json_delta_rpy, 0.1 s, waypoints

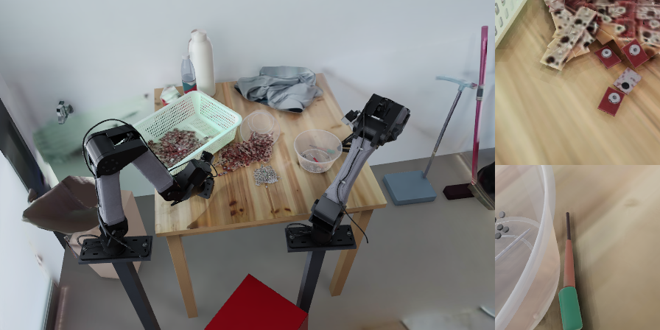R 364 -457 42, 31 74 -60, 79 -55 -26, 31. L 248 37 18, 72 -34 -61, -46 -89 -5, 30. Camera -654 -44 1064, 68 -4 -73, -6 -100 0

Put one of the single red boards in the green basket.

{"right": {"position": {"x": 0.5, "y": 0.2, "z": 0.5}, "rotation": {"roll": 0.3, "pitch": 0.1, "yaw": -0.2}}, "left": {"position": {"x": -0.8, "y": -23.8, "z": 20.5}, "rotation": {"roll": -5.3, "pitch": -4.7, "yaw": -14.2}, "grip": 0.31}}
